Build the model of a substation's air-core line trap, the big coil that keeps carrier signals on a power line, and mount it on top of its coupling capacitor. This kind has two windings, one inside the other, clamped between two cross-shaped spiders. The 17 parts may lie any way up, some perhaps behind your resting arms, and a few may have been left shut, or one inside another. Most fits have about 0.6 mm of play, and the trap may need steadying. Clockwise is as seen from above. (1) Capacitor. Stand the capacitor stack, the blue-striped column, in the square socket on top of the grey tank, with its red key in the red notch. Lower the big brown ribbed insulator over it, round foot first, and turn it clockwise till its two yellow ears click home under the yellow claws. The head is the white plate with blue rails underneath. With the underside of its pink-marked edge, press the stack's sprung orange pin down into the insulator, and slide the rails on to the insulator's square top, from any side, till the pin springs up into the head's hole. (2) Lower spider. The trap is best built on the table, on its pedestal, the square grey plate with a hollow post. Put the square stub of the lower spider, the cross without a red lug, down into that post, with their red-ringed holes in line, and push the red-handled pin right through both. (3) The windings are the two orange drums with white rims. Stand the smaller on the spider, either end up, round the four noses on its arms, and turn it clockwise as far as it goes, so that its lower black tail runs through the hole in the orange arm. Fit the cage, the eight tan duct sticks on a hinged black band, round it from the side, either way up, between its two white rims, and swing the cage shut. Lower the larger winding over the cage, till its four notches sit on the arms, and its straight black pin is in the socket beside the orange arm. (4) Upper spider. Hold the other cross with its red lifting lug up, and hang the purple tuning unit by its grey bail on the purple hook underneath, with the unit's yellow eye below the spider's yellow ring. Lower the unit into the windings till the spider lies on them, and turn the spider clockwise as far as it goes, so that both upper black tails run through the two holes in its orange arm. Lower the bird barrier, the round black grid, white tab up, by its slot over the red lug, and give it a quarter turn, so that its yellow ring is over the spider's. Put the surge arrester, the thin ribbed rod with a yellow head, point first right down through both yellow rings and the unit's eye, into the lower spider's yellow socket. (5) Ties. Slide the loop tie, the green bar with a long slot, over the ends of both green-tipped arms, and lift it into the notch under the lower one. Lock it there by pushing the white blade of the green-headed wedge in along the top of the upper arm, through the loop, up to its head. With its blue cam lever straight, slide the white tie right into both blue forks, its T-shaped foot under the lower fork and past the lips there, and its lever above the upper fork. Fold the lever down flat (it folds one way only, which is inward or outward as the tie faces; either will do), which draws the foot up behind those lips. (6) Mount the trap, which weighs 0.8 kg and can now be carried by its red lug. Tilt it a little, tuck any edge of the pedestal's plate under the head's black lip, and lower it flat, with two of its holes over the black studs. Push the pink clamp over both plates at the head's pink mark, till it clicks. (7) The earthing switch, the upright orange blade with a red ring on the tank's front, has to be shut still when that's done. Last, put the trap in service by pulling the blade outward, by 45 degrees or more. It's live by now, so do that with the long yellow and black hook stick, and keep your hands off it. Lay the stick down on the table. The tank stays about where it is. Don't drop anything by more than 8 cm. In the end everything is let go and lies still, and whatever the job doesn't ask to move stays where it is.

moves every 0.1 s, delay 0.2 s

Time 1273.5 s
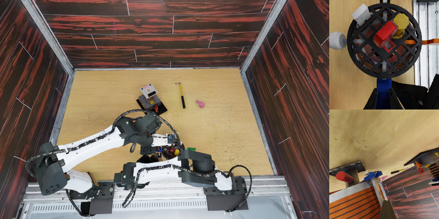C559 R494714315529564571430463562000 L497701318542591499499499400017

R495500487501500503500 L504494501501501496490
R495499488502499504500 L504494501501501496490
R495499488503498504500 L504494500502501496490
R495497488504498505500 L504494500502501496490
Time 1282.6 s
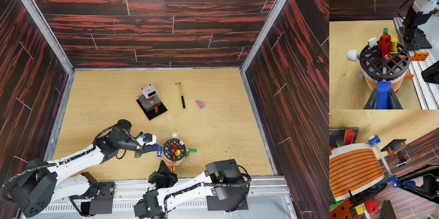C559 R501698303497543590413455519000 L497699318592539498498501400017

L502502499
L502502499
L501502499
hold
L500502499
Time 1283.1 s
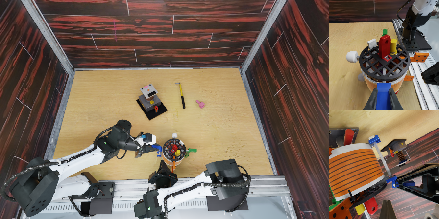C559 R501698303497543590413455519000 L498699318593537497497501400017

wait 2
L500502499
hold
L500502499
hold
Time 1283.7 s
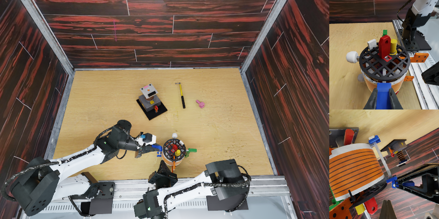C559 R501698303497543590413455519000 L498699318593537497497501400017

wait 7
L498504500
L497505500
L496506500
L496506501
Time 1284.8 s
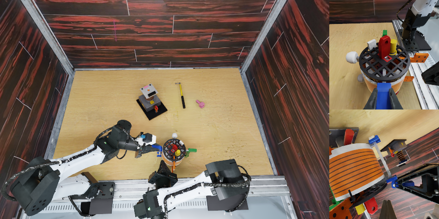C559 R501698303497543590413455519000 L498700318593536497497501400017

L497506501
L497505501
L498505501
L497505501
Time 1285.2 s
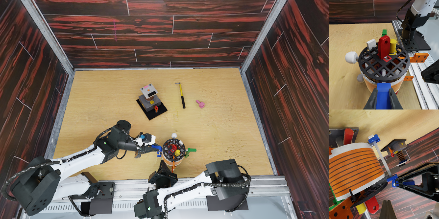C559 R501698303497543590413455519000 L497700318593536497496500400017

L498505501499499502514
L498504501499499502510
L498505501499499502508
L497505501499498503500
L497506501499498503500
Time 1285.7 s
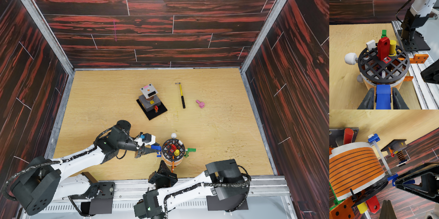C559 R501698303497543590413455519000 L497700318594535496496501400027

L497506501499498503500
L497506501499498503500
L492504502499498503500
L488503502500498503500
L488502502499498503500
L488502499500499503500
L488503498499500503500
L487503498499500503500
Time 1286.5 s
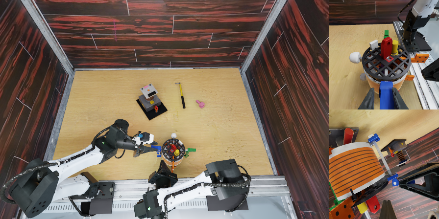C559 R501698303497543590413455519000 L496699319594535498498501400026

L487503499499500503500
L487503498499500503500
L489503497499500503500
L492503497499500503500
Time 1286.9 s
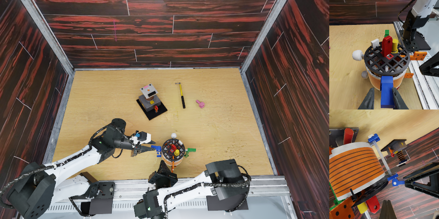C559 R501698303497543590413455519000 L493698319594535499498501400026

L494504497499501503500
L495505498499500503500
L496505499499500503500
L497504499499500503500
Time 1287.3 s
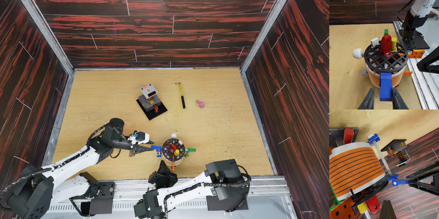C559 R501698303497543590413455519000 L491697319594535498498501400026

L497504499
L497503499
L497503499
L497503499
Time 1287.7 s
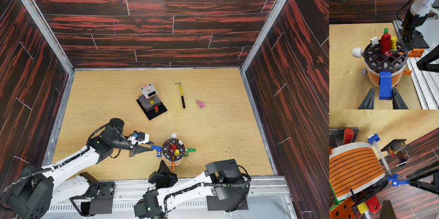C559 R501698303497543590413455519000 L491698319593535498497501400026

L497502500
L497502500
L497502500
L497502500
L497502500
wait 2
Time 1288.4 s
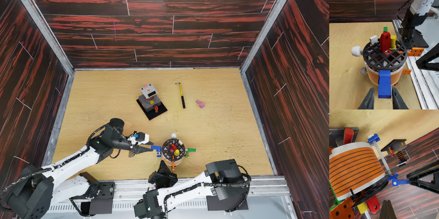C559 R501698303497543590413455519000 L491698319593536497497500400026

hold
hold
L500498501
L501497502
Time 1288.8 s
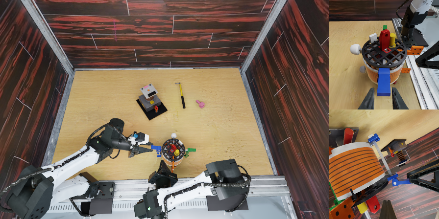C559 R501698303497543590413455519000 L490699318593537497497499400026

L501497502
L501497502
L501498502
L501498502
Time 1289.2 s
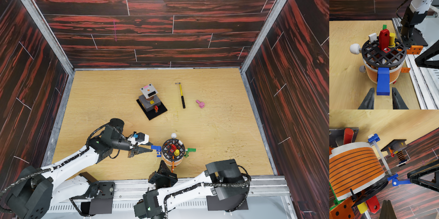C559 R501698303497543590413455519000 L490699318593538497497499400026

L501498502
L494492505502500500500
L487486509502501501500
L484476509500502504500
L485472504497504507500
L496471496492506513517
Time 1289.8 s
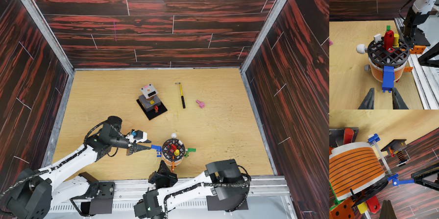C559 R501698303497543590413455519000 L488696321592538500499502400026

L505473490488506518517
L517482486486505524509
L523493485485502529500
L526503485488499532500
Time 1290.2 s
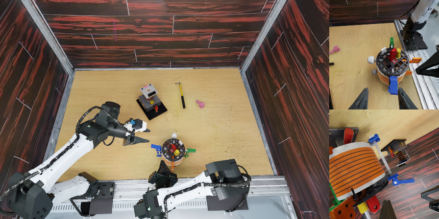C559 R501698303497543590413455519000 L489680324589545496494502400043

L527507488490495534500
L524510489495492534500
L521511490499490534500
L510514493503489533500
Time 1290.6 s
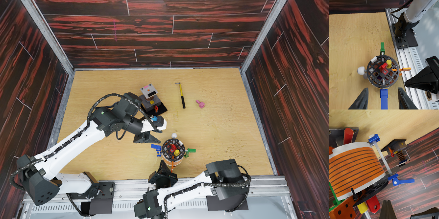C559 R501698303497543590413455519000 L501673320576564487488494401043

L502515497505488533500
L490518502507489533500
L483519504508491533500
L474524506508493534500
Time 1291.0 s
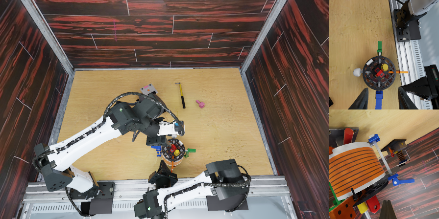C559 R501698303497543590413455519000 L509671316558581492493496400043

L468526506508495534500
L466531507506497534500
L468532506504498531500
L474528505502499525500
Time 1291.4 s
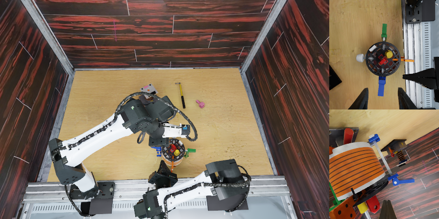C559 R501698303497543590413455519000 L505674317535594500496502400043

L479526503501500521500
L485522502500500517500
L488520501500501514500
L490519501500501513500
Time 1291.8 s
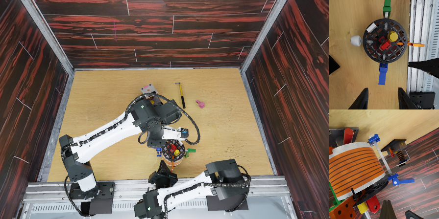C559 R501698303497543590413455519000 L499680318516599501497501400043

L491517500500501512500
L491518499500500511500
L492518499499500511500
L491519499499500511500
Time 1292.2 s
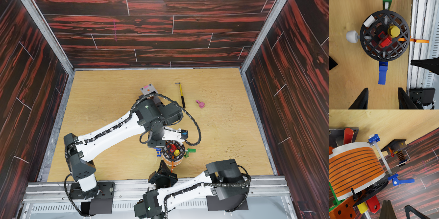C559 R501698303497543590413455519000 L498683318510599500497500400043

L491519499499500511500
L491517499499500510500
L491515498499500510500
L491515498499500509500
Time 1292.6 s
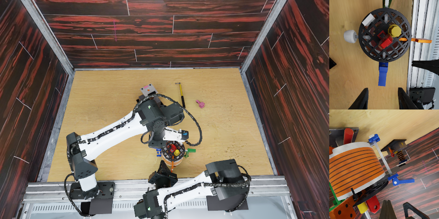C559 R501698303497543590413455519000 L499684318508600499497499400043

L491514498500500509500
L491514498500500509500
L491514498500500509500
L491514498500500509500
L491514498500500509500
L491514498499500509500
L492512498499500508500
L494508499499500506500
L495505499500500504500
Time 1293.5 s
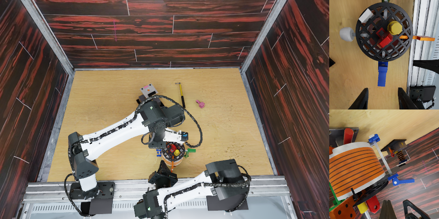C559 R501698303497543590413455519000 L498686318504600499496499400043

L495504499500500503500
L496504499500500503500
L496504499
L497503499
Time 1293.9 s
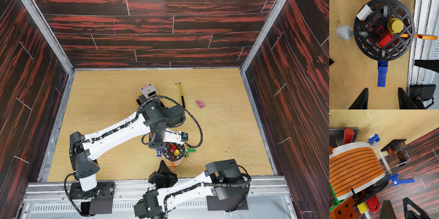C559 R501698303497543590413455519000 L497687318503600498496499400043

L497503499
L497503499
L497503499
L497503499
L497503499
L497502499
L498502500
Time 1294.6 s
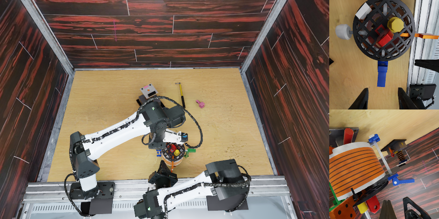C559 R501698303497543590413455519000 L497688318502600499496499400043

L498501500
hold
L499504500
L499507501499501501500
L500509501499502501500
L502509503500503500500
L503510504500504500500
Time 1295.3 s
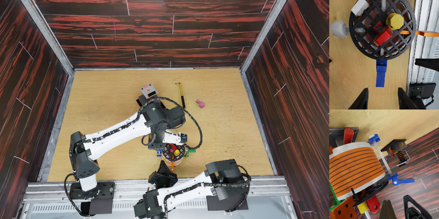C559 R501698303497543590413455519000 L496689318500600498496498400043

L503511505500504500500
L503509505500503499500
L503509504500503499500
L504509503
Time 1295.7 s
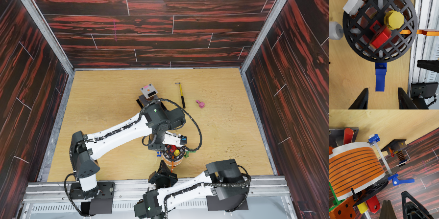C559 R501698303497543590413455519000 L496692318499600497492497400043

L504510503
L504510503501502499500
L503510504
L503508504
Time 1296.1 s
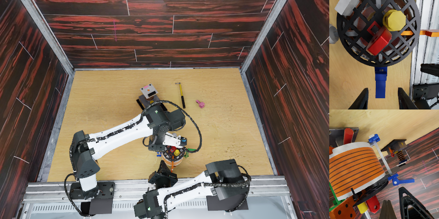C559 R501698303497543590413455519000 L496694318498600497490497401043

L503508504
L503507503
L503508503
L502507503
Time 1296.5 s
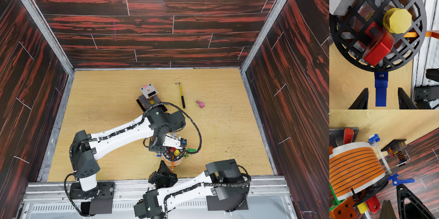C559 R501698303497543590413455519000 L496698318497600497490497401043

L503506504
L503505504
L503502504
L502501503
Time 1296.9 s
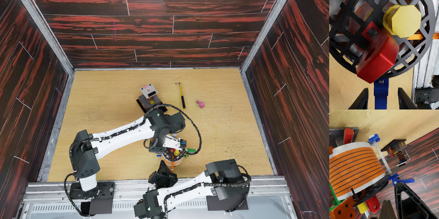C559 R501698303497543590413455519000 L496700318497600497490497401043

L502499503
L501499503
L501498502
L501498502
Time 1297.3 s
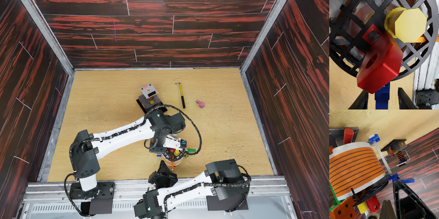C559 R501698303497543590413455519000 L496701318498600497490497401043

L501498502
L501498502
L501498503
L501498502
L501498502
L500498502
L500498502
L500498502
L500498501
L500498501
L501498501
L501497501
L501497501
L501497501
L500497501
L501497501
L501497501
L501497501
L500497501
L501497501
L501497501
L501497501
L501497501
L501497501
L501497501
L501497501
L501497501
L500497501
L500497501
L501497501
L500497501
L501497501
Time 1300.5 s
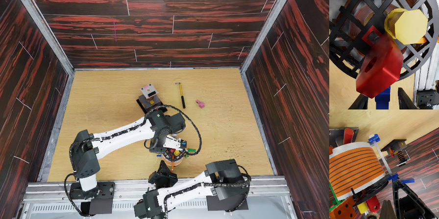C559 R501698303497543590413455519000 L497702318498600498489497401043

L501497501
L500497501
L501497501
L500497501
L501497501
L501497501
L501497501
L500497501
L501497501
L500497501
L501497501
L500497501
L501497501
L501497501
L500497501
L500497501
L501497501
L501497501
L501497501
L501497501
L501497501
L500497501
L500498500
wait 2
L500500500500500500460
L500500500500500500460
L500500500500500500479
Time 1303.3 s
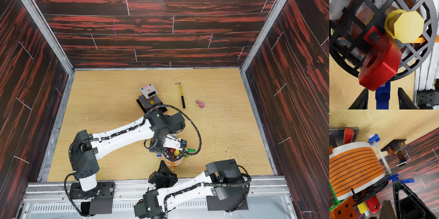C559 R501698303497543590413455519000 L497701318499600498489498401032

L500500500499500500484
L500500500499500500484
L500500500499500500484
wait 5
L502500499499500496490
L504500499499500492490
L504499499499500488490
L504499498499500484490
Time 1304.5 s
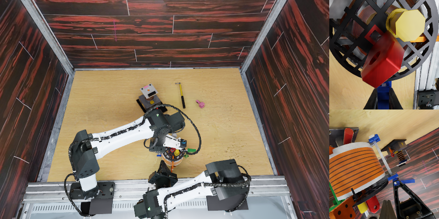C559 R501698303497543590413455519000 L497701319500600498489498401017

L505499498498500482490
L507499498498501481490
L508499498498501481490
L508499498498501480490
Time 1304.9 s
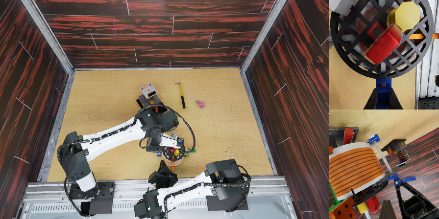C559 R501698303497543590413455519000 L496701319512599497490498401017

L508498498498501482490
L509498498498501483490
L509498498499502486490
L509498498499502488490
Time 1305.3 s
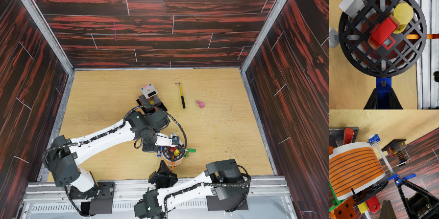C559 R501698303497543590413455519000 L496701319527596496490498400017

L509498498499502491490
L509498498499502492490
L509498497499502493490
L508499497500501494490
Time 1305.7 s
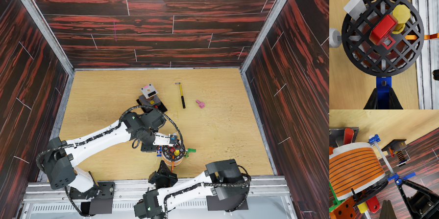C559 R501698303497543590413455519000 L496701319533594495490498401017

L508499497500501494490
L508499497500501494490
L508499497499501494490
L508499497499501494490
